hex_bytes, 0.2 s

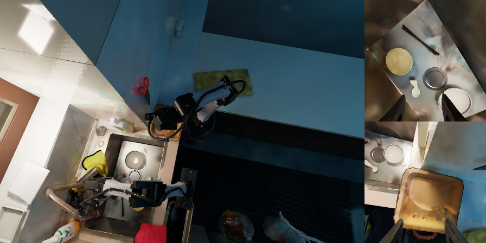R -91 825 228, -44 89 11, 0 -12 99, 52. L -377 1061 -120, -11 96 -26, -71 10 70, 46. Camera 1088, 0 96 27, 100 0 0

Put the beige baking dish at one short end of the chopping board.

8186DD8D47237B27DA93582B7CC93186681D672970
